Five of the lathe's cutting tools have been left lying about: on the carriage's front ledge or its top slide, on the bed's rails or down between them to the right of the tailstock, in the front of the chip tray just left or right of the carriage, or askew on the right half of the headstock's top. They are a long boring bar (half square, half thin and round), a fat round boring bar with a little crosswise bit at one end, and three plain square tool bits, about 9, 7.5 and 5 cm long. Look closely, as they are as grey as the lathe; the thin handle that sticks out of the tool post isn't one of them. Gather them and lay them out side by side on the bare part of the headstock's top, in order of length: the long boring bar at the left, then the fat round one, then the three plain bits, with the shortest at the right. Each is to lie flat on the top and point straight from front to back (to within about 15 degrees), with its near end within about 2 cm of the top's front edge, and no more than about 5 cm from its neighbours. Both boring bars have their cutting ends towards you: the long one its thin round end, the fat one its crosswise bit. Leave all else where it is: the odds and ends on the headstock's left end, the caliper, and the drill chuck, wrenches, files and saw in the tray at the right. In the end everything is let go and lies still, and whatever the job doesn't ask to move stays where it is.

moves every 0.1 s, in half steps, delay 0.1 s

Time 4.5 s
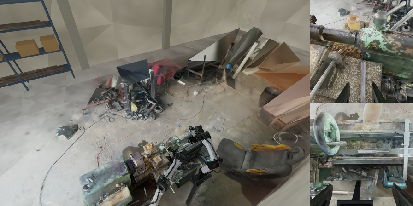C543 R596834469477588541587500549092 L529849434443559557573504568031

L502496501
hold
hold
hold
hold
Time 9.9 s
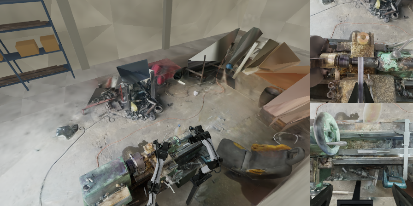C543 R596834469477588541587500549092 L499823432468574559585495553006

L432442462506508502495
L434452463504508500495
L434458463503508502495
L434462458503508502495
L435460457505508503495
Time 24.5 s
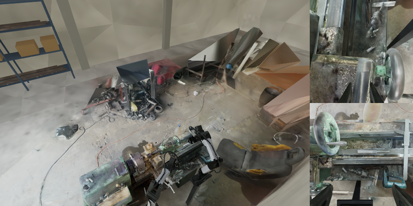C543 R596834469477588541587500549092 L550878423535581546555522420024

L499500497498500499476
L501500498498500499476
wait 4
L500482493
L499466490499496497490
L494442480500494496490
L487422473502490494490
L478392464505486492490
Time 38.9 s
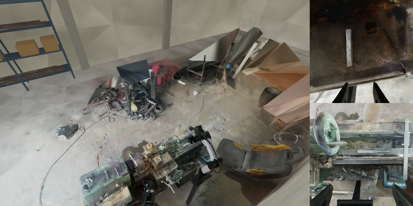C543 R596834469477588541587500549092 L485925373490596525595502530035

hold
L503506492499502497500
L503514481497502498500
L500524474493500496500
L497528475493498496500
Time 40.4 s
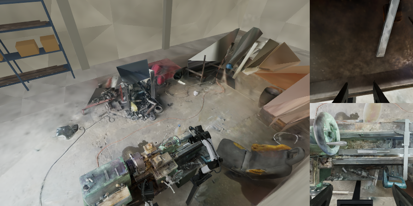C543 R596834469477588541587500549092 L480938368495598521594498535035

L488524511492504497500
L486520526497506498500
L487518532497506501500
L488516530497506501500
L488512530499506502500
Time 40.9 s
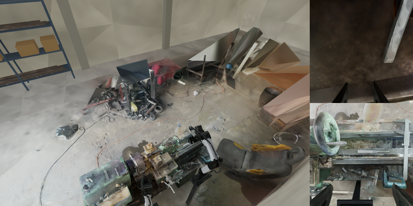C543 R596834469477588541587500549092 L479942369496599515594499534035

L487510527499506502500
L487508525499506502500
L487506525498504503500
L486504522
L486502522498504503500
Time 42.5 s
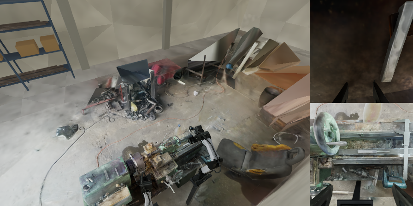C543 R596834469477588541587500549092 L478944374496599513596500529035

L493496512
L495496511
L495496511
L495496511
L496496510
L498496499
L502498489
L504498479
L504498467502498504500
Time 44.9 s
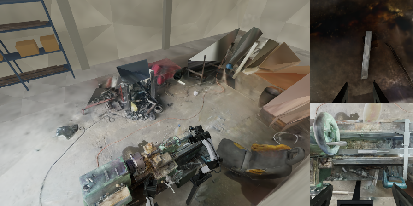C543 R596834469477588541587500549092 L484935381482591538596508527035

L507528474495504508500
L505526473495506508500
L503526469495506508500
L501526465493506507500
L499528464491504506500
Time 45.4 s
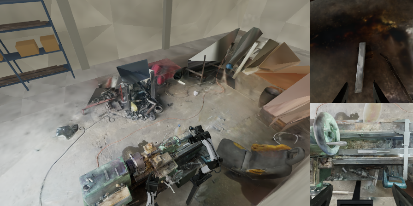C543 R596834469477588541587500549092 L485937386478586546596510527035

L499526461491506506500
L500526462491506506500
L499526461493506507500
L499528461492506509500
L497524456490506508500
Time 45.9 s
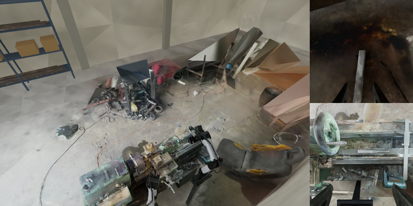C543 R596834469477588541587500549092 L484939389475582552595511529035

L497522456490506508500
L498522458492508509500
L498522454489508507500
L499520450484508506500
L500518448482508505500
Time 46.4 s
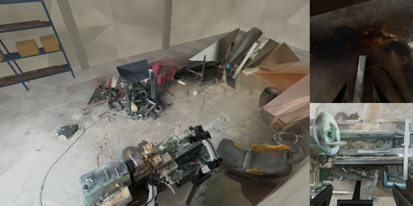C543 R596834469477588541587500549092 L483939391473578556595511530035

L502518449482508505500
L503518447482510505500
L504518448482510503500
L502514456485508502500
L500510469490506501500
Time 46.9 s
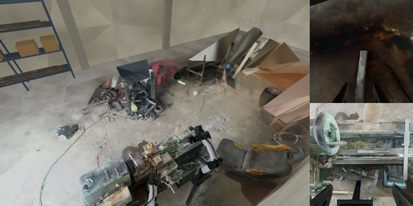C543 R596834469477588541587500549092 L483941387472580553595514528035

L505508482493504500500
L504504490
L504500498
hold
hold
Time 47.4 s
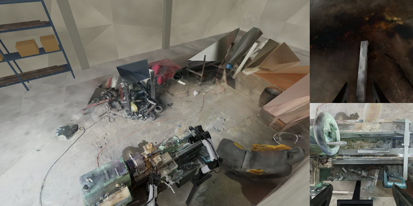C543 R596834469477588541587500549092 L484942385473581551595515526035

hold
hold
hold
hold
L501498503501500498464
L501498503501500498464
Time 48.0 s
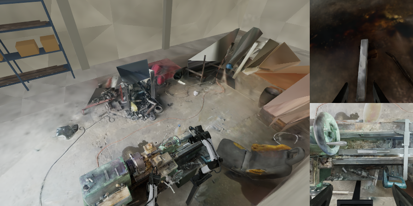C543 R596834469477588541587500549092 L484942385473582551595516525013

L501498503501500498487
L498496503503498499489
L500498504502498501489
L498498503502498501489
L498498506
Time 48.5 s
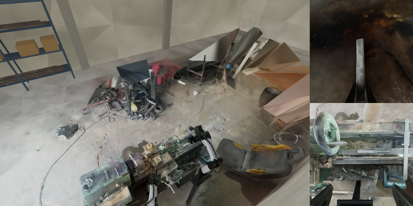C543 R596834469477588541587500549092 L484942384474582550596515525011

L500498504
L498498503
L498498503
L498498503
hold
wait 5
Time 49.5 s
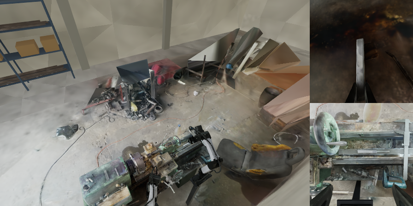C543 R596834469477588541587500549092 L484942385473582551595516526011

R501504503499498497460 L505498496497502498490
R500508507499494497460 L508496491494504498490
R500512512499492494467 L513494491492506497490
R500518514497488493484 L517494492492506495490
R500522519496486491492 L518494490490506494490
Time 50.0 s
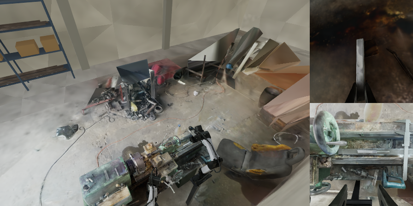C543 R596835470477589539586499552038 L484941383472584546595518524011

R501522522498484489500 L518492490491506492490
R503526525498480489500 L519492493491506492490
R505528527499478487500 L519490493491508492490
R506528528499478487500 L519490493492506490490
R505532527497476486500 L519488496494506491490
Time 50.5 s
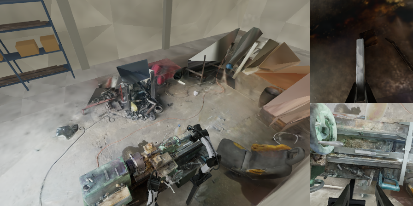C543 R596840474479591535579495561038 L485939379475588540596518521011

R506534528495476485500 L518486495494506491490
R506534528495476485500 L518484495493506493490
R508534529497476486500 L518482495494504491490
R510530530499476487500 L517480496494504491490
R511530528499476487500 L516476501496504491490
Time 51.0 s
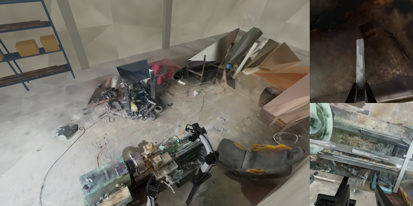C543 R596846479481594529569492571038 L486935375476591533597518518011

R511532528497474486500 L517472503496502491490
R511532528498474485500 L515468507498502492490
R511532528500474486500 L514466511501500491490
R512530529500474486500 L514462516501498491490
R513530527500476486500 L512460515501498491490
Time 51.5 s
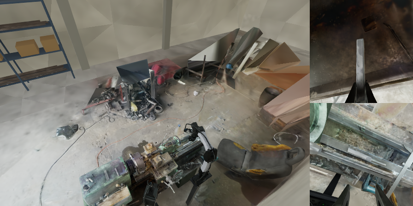C543 R597852483484596524557489581038 L486929372478593528597518517011

R512532526497476486500 L508454517504498490490
R510530525497476486500 L506448520505496492490
R511528524499476487500 L505440522508496491490
R510524525500476488500 L503432525508498491490
R511520524500478488500 L502420530513500491490
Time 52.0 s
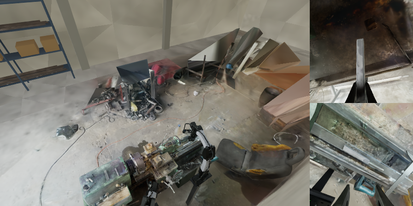C543 R598859487488597519544488589038 L485919370479594527597516519011

R511522524500478488500 L505412534515502491490
R511522524500478488500 L507406533515506491490
R509520523500478488500 L507404530515506491490
R509518520500480488500 L507402526515508491490
R508516521501482491500 L505400522514508492490
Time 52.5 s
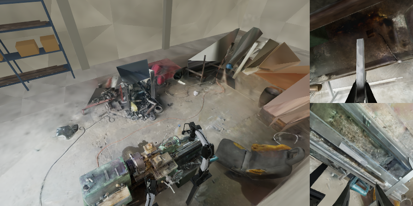C543 R599864489492599515531488594038 L485902372481592534597512520011

R504510519503484492500 L504416519511508493490
R504510517503484492500 L501416517511506493490
R504510517503484492500 L497414508509506494490
R504512517500484493500 L496404507510506495490
R503510514499488494500 L499428513510506495490
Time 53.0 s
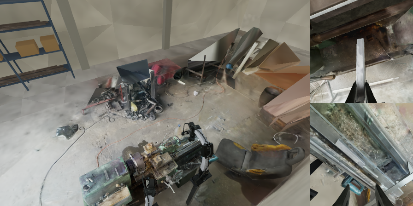C543 R600866491494599514522487597038 L483886370483591538597509521011

R501510513500488493500 L497428512509506494490
R501508513502488494500 L493422503506506494490
R501510513500486493500 L492406505510506495490
R502512515500486493500 L491400506512506496490
R502512515500486493500 L490400505512504496490
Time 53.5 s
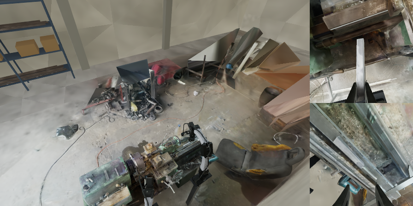C543 R600869492497599512516489598038 L480871368483590541597508523011

R500510514502486494500 L490400505514504497490
R499504513503488495500 L496430510511506498490
R498504511500488496500 L494432510508506498490
R499508509499488494500 L490426508508504498490
R498510511499488494500 L485408509513504499490
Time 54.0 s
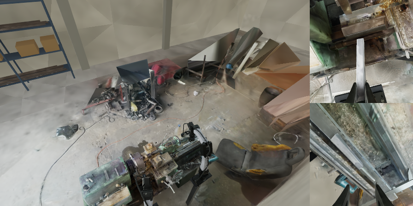C543 R601870493498599512510489599038 L476856366481587546596507527011

R496510510500488493500 L481404514513504499490
R496508510500486493500 L480406516512504500490
R496506510502486494500 L480414520512506500490
R498508511500486496500 L476416523511506502490
R498508511500486496500 L471416527511504502490
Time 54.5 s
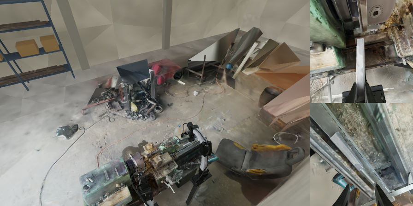C543 R601871493500599511504489599038 L470838366476583551594507533011

R497508508499488494500 L472420530511504502490
R497510508500488493500 L465426532511504502490
R496508510500488493500 L458426533511504502490
R497508508499488494500 L460432534511504502490
R499508509499486494500 L454440535511504502490
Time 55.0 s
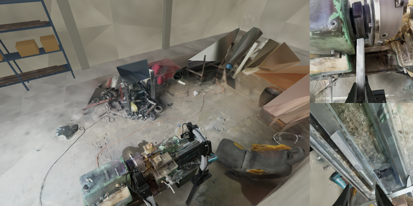C543 R600873493502599510498490599038 L461823368470579553591508540011

R497508508500484493500 L447444535511504502490
R497506508500484493500 L436448533509502501490
R497508508500484493500 L431456534507504500490
R497508508500484493500 L428466532507504500490
R497508508498484492500 L423474532506504499490
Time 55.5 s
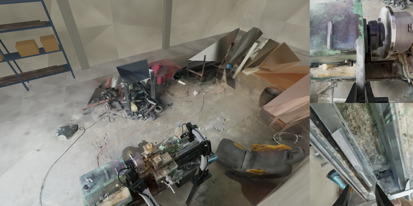C543 R601874493504599509491491599038 L446816372465578551588508547011

R496508507498482492500 L424478527507504500490
R497508508498482492500 L419484527507504500490
R498506506500482493500 L417490526506504499490
R498504506500482493500 L416496525507506497490
R498506503498480492500 L415504522507506497490
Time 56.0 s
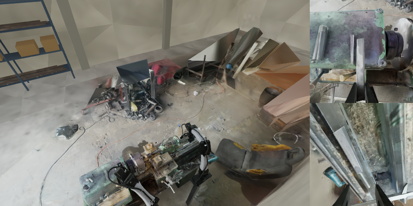C543 R600875493506599509482492598038 L429815374463579549585507552011

R498506503498482492500 L428506521507506497490
R499508502496478491500 L438512520507508497490
R499508502496478491500 L445510520507508497490
R499508502496478491500 L449512517507508497490
R498508503498482492500 L459506519507508500490
